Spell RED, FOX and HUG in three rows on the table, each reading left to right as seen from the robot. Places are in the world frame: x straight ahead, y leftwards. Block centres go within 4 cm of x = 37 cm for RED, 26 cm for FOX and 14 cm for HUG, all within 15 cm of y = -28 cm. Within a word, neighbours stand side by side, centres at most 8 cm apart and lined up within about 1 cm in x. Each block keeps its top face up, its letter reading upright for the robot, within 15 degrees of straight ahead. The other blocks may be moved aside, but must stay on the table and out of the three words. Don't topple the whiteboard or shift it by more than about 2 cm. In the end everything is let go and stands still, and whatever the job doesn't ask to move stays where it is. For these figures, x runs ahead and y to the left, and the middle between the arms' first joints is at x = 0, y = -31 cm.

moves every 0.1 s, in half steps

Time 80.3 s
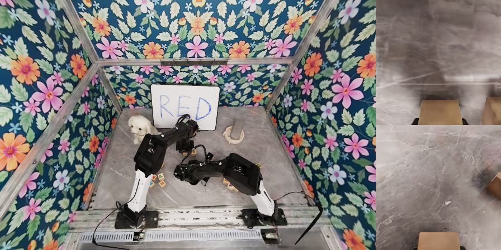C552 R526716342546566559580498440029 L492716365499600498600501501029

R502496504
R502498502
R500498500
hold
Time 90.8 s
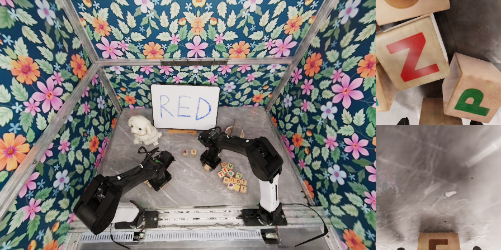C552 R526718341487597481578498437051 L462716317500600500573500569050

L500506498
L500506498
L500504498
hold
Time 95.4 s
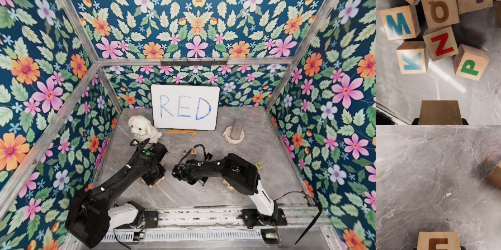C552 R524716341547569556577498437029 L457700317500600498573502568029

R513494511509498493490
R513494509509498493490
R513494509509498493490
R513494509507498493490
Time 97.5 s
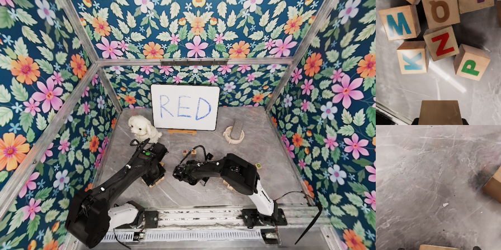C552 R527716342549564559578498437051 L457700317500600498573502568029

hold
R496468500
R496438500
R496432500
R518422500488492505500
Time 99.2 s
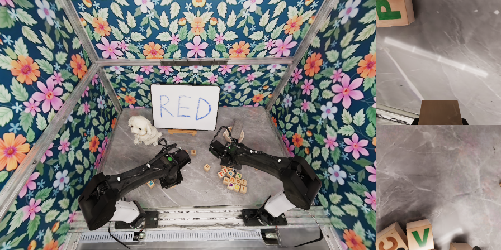C552 R562701342537587532590474466051 L478701312498600497594503535029

R534500499474462521500 L568504501504530500490
R538498502476460521505 L567510505504530498490
R541498504474456523505 L563514510506528495490
R532500501478460522500 L555514510506524495490
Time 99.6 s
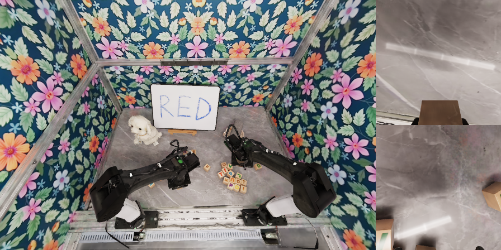C552 R574701342530593521595475479055 L487704311498600497598502521029

R539496504480458524500 L549520509506524495490
R540498502478454524500 L543522508506524495490
R528498501482458524500 L537518508506520495490
R530496501484458524500 L531524505504520498490
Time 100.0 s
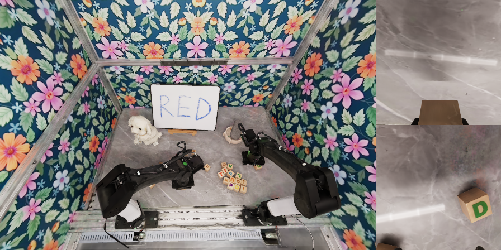C552 R585702341522597511598479493055 L491707311500600498599500512029

R526494503487456525500 L522528504502520500490
R527492509488458525500 L516534502502520502490
R527490513492462525500 L510538499500520502490
R504490518498466520500 L506528499500516502490
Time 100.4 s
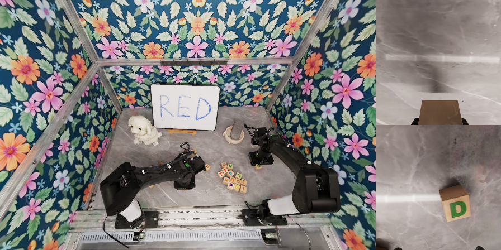C552 R594702340514599503599486507055 L493711312500600499600500504029

R500494516500470520500 L506526499500512502490
R502494518502474518500 L506524499502508502490
R498494520504478518500 L504522498500506502490
R502494520504482516500 L500524498500504504490
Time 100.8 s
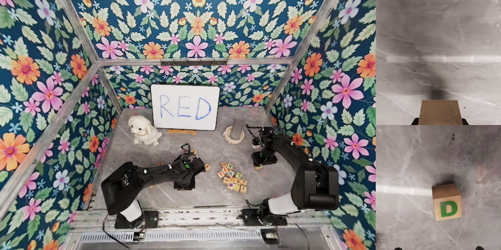C552 R597702339510599499598490516055 L493713312501600499600499502029

R498494520506482518500 L500522500500502504490
R498492520506484516500 L498522500
R496494521506484516500 L498518500
R496494522506484516500 L500514502
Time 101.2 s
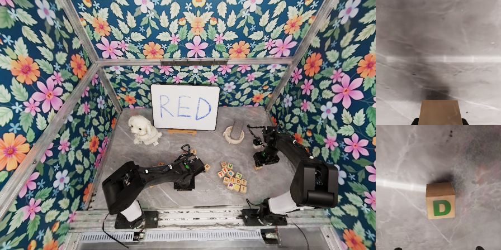C552 R599703339508600496598493520055 L493714311501600499600500502029

R494496521508486515500 L500510502
R492498521508486515500 L500510502
R488500521508484515500 L498510500
R486500522507486513500 L500510500
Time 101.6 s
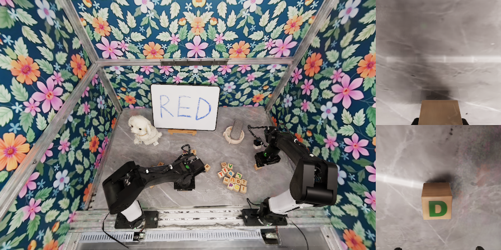C552 R601704339505600494597496525055 L493715311500600499600500502029

R484496522509490513500 L500508500
R484492524511492513500 L500504502
R484492524513494511500
R484492522511496511500
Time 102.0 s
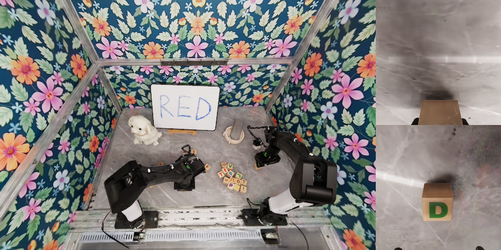C552 R601704339505600493596497527055 L493716312499600499600501502029

R484492522511496511500
R486492522511496509500
R490494519511498507500
R495496513508498503500
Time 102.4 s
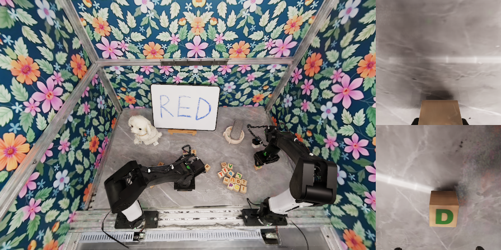C552 R599704341500600496596501529055 L493716312499600499600501501029

R499496508
R500496502
R502496500
R502496498
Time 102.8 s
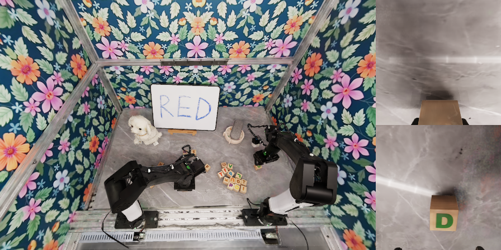C552 R599704342500600498596501529055 L493716312499600499600501501029

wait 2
R502502496
R502502496
R502502496
R500502496
R500502496
R500502496
L500500498498500500518
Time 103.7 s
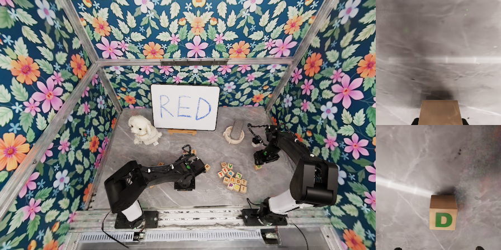C552 R599703342500600499596500529055 L493716312499600499600501501029

L500500500498500500518
L498500498498500500516
hold
L496500498
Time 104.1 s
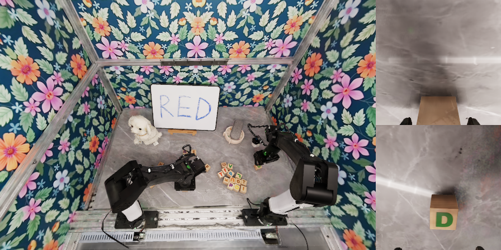C552 R599703342500600499596500529055 L493716312499600499600501501045

L496502498
L496466496
L498428496
L511412511500512500500
L522412522500526498500
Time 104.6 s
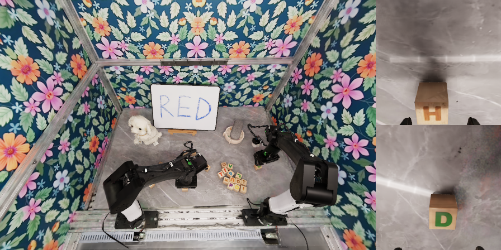C552 R599703342500600499596500529055 L496707314500600500600500498045

L532438535498538500507
L536466543496546504507
L523492532495534509500
L526502534495538507500
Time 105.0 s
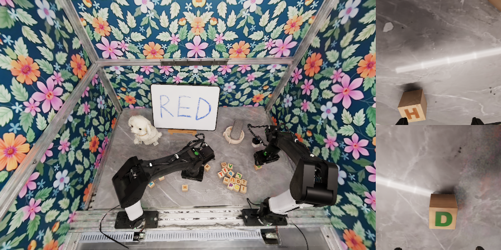C552 R599703342500600499596500529055 L503701321500600500598500479052

L534498541497540506500
L532496539498532502500
L536498543498534500507
L534500541498538502507
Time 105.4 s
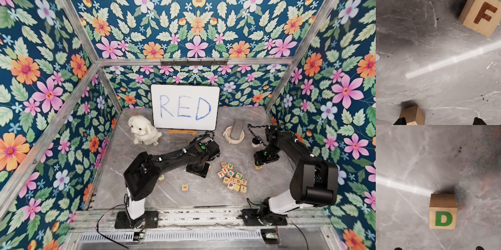C552 R599703342500600498596500529055 L510700327499600499593501463056

L543500548498540502500
L543504546498538502500
L530506535498534502500
L523504530498530502500
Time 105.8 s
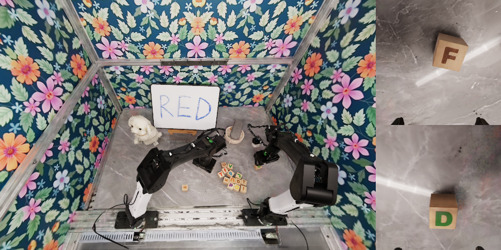C552 R599703342500600498596500529055 L518701334499600500584500446058

L519504526498526502500
L519504524498522502500
L516508522498518502500
L512508519498516502500
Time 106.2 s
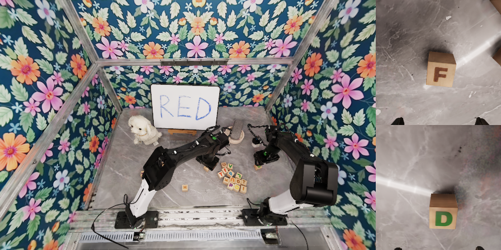C552 R599703342500600498596500529055 L522701338499600500578500437058

L505508514498512502500
L503506514498510502500
L505506514498508502500
L505506514498506502500
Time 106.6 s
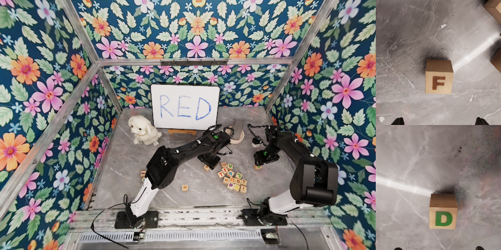C552 R599703342500600498596500529055 L524702339499600499574500433058

L505512508498508502500
L506514503498508502500
L506512503498508500500
L506510503
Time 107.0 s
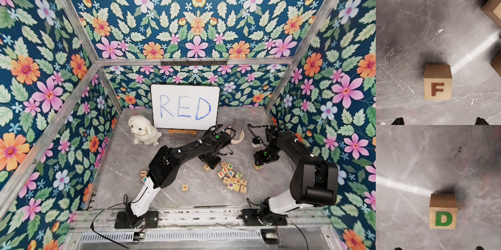C552 R599703342500600498596500529055 L524703340498600499572501430058

L502506504
L502504502
L504504502
L504504502
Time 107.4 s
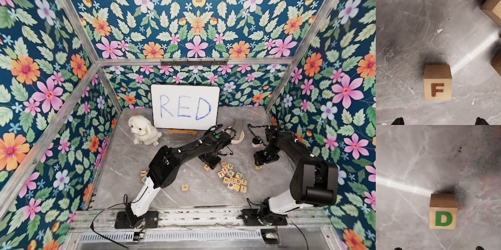C552 R599703342500600498596500529055 L524703340498600499571501429058

L504504502
L502504502
hold
hold
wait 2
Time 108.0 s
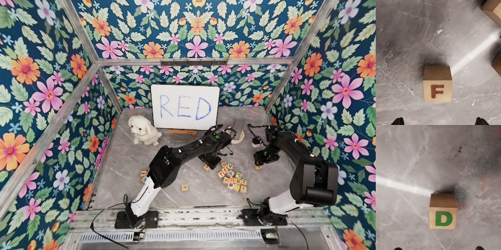C552 R599703342500600498596500529055 L524704340498600499571501429058

hold
hold
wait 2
L498522500
L496540500500498502500
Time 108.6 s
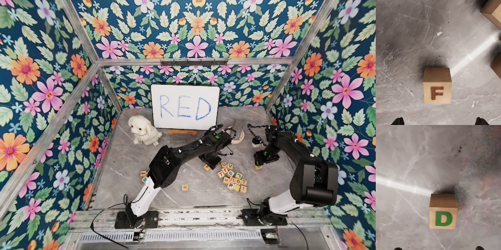C552 R599703342500600498596500529055 L525704340499600499571500429058

L496544498
L494546499
L496542498
L496532500
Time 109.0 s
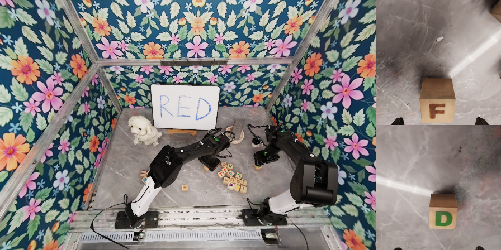C552 R599703342500600498596500529055 L525710340498600499571500429058

L494530499
L494530499498500502500
L492528497
L492526497
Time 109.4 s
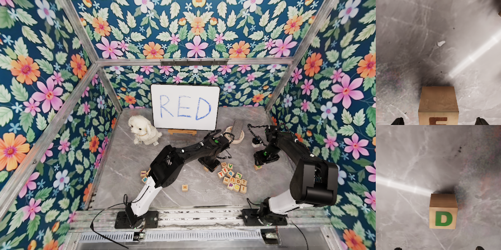C552 R599703342500600498596500529055 L524713340498600499571500429058

L491526495
L491524495
L498520498
L502516502500498502500
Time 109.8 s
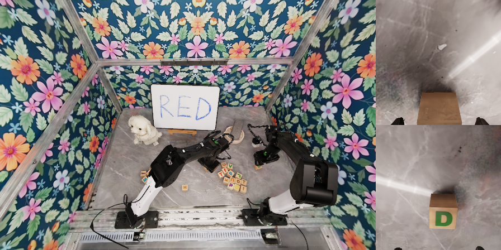C552 R599703342500600498596500529055 L524716340498600499571500429058

L500512500
L502506502
hold
hold
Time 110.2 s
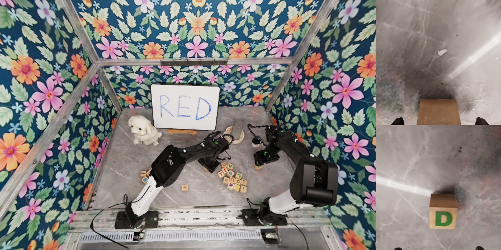C552 R599703342500600498596500529055 L525717340498600499571500429058

hold
R506524497498506500500 L498500500500500500460
R510546495498510500500 L500500500500500500460
R510556495498510500500 L500500500500500500460
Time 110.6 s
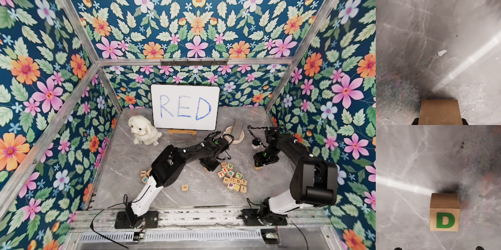C552 R599706340500600497596501527055 L525717341498600499571500429029

R508556501500508500500 L498500500500500500472
R507548509 L498474500500500500472
R505544512 L498450498500500500472
R505540512 L488424499500484500490
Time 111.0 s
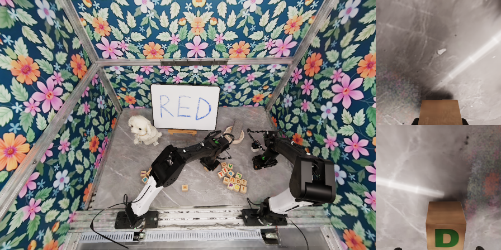C552 R599712339500600497597501525055 L525715341498600499571500430029

R505538510500502500500 L478408498500470500490
R503530514 L447410495500458500490
R500522520502500500500 L425410496500450500490
R500516518 L433424497502460498490
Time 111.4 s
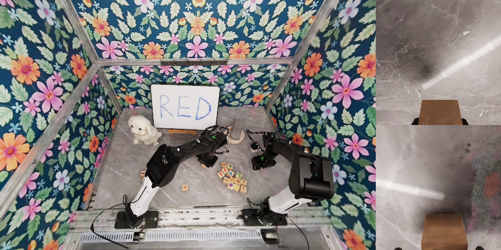C552 R600716340500600498597501525055 L519705342498600499583501444029

R499512514 L425448494500458500490
R501510510 L418470488500456500490
R501510508 L430482487498464500490
R501510506 L434480499504460496490
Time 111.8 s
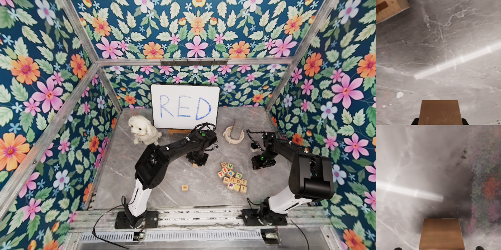C552 R600716341500600499597500525055 L508703340495600496591503459029

R501510506 L437482508509456491490
R501508506 L432496503507456491490
R501504506 L438504504507456493490
R501500506 L460514504507462493490
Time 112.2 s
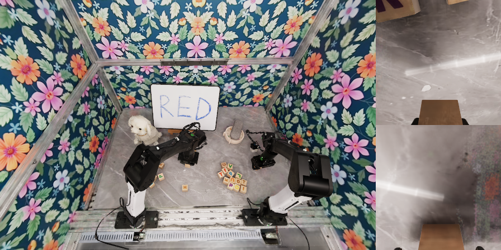C552 R600717341500600498597501525055 L496706341497600496598503482029

R500498504 L474520503507468493490
L486520501507472493490
L492516503507474493490
L498510504507478493490
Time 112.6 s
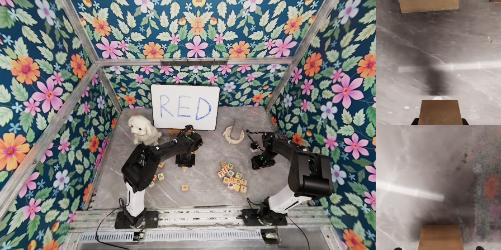C552 R600717342500600498597501525055 L493712341497600496600503495029

L498508504507484493490
L498502502506488495490
L498502500504492496490
L498502500504494496490
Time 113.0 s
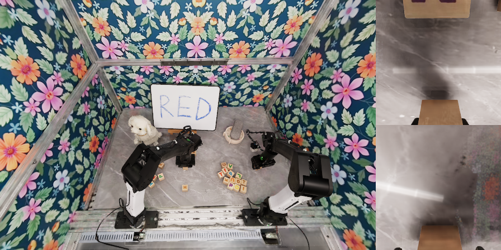C552 R600717342500600498597500525055 L493714341498600498600502500029

L496504496
L495506492500498500490
L499506490
L499506490
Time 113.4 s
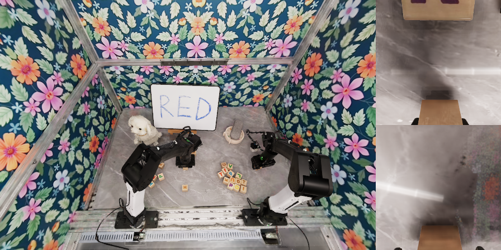C552 R600717342500600498597500525055 L493715341499600499600501501029

L497506488
L495504488
L495502490
L495500490
L495500490
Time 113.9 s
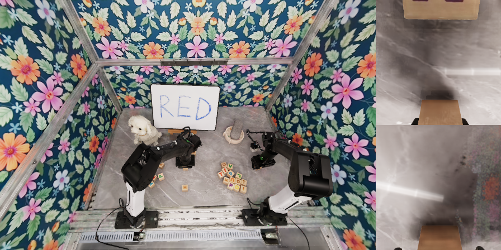C552 R600717342500600498597500525055 L493716341499600499600501502029

L497500492
L499496494
L502494498
L502494498
L500494498
L500494498
L500494500
L500494500
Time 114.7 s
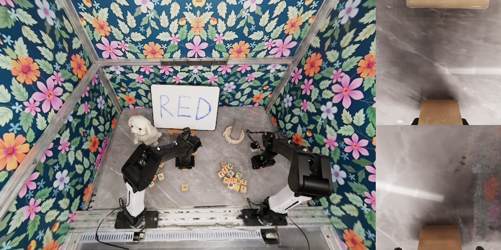C552 R600717342500600498597500525055 L493716340498600498600502502029

L500494500
hold
hold
hold
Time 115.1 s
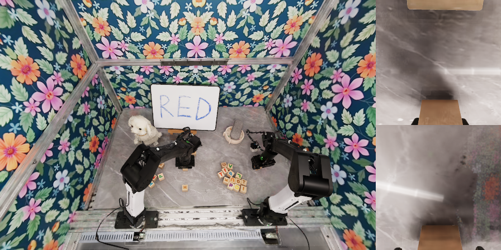C552 R600717342500600498597500525055 L493716340499600499600501502029

hold
hold
R500500500500500500460 L500502500498502500518
R500500500500500500460 L500502500498502500518
R500500500500500500463 L500502500500502500516
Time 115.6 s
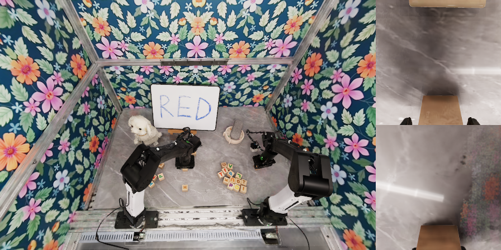C552 R600717342500600498597500525029 L493716340499600498600501502045

R500500500500500500472
R500500500500500500472
R500500500500500500472
R500476500 L500468502
R500452500 L500434502
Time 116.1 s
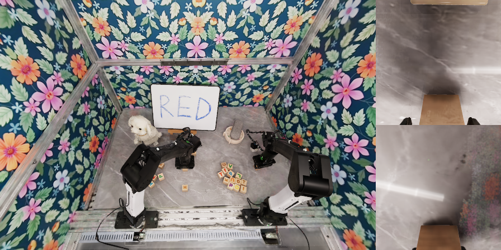C552 R600716342500600497597501524028 L492715339498600498600502502045

R484430506 L496424502500490500500
R467418507502504500490 L493426507502478498500
R456422504 L482448502500470500500
R442444502498510500490 L470468499496466502500
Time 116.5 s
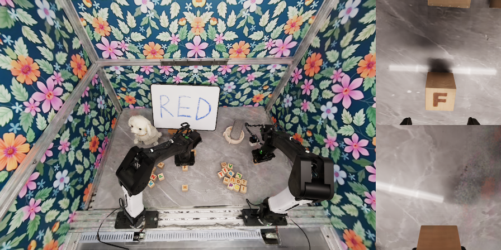C552 R595705346500600500597500526029 L492705340499600499600501508045

R430464501496512500490 L464476504498462500500
R420476504496514500490 L461474508500460500500
R440484506498514500490 L471478507502466498500
R443494510498516500490 L468486503500466500506
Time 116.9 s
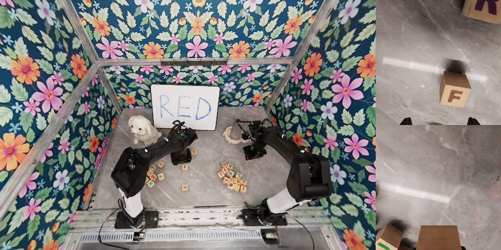C552 R582700348500600500597500524029 L488702341500600499597500524047

R437502512496516500490 L462494500498466500506
R423504518496514500490 L456496500496462502500
R435502517498512500490 L462496500498468502500
R438502518500514500490 L464496502498468500500
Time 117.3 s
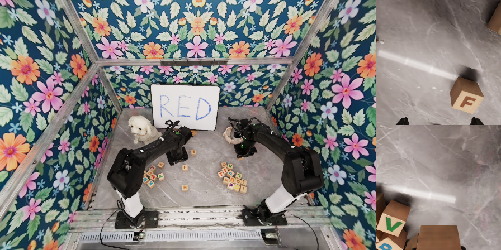C552 R571700350500600498598500521029 L483701342499600499592501538051

R435502517500516500490 L462498500498466500500
R422502522500514500490 L456498502498462500500
R437504516500512498490 L464498502500468500500
R440504518498514498490 L466498501500468500505
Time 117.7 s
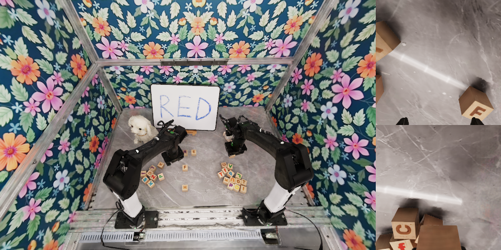C552 R559700353500600499598500518029 L477701342500600498586501551052

R438504518498516498490 L464498502500466500505
R424504522498514498490 L458500504500462500500
R441504516500512498490 L464500504500468500500
R443504514498512498490 L468500503500468500500
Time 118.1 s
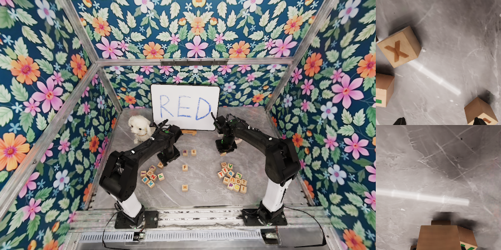C552 R547700357500600499599500514029 L472701342499600498577502564055

R441504516498514498490 L470500503500468500500
R426504522498514498490 L466502503500466500500
R439508514498510498490 L472502503500472500500
R443510512498512496490 L472502503500472500500
